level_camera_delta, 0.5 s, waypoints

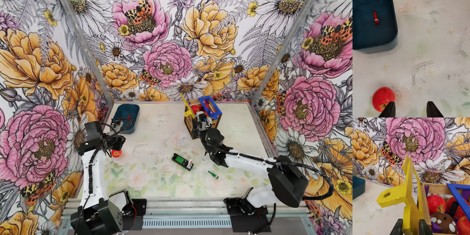R 107 618 506, -34 1 94, 94 -5 34, 18. L -283 677 415, 18 75 64, 97 -1 -25, 36. Camera 879, 1 77 64, 100 -1 0

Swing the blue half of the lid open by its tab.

R522507476506502485517 L500500500500500500501
